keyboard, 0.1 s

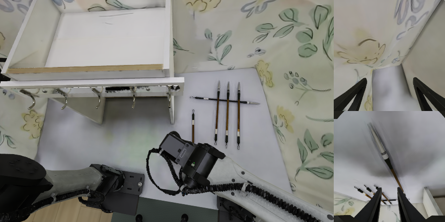R 67 561 34, 13 97 21, -91 3 42, 33. L -465 301 253, 12 55 83, 99 0 -14, 94. Camera 614, -7 94 33, 100 7 0

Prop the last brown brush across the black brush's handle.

R> a3 r1 s2 q2
